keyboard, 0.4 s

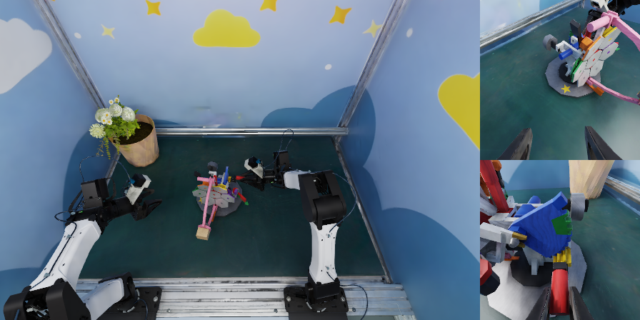R 16 794 553, -93 33 15, 16 1 99, 16. L -296 700 408, 65 47 59, 68 0 -74, 54. Camera 889, 0 77 63, 100 0 0

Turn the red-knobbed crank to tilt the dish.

R> a1 f1 s7 e1 l1 x16 L> x1
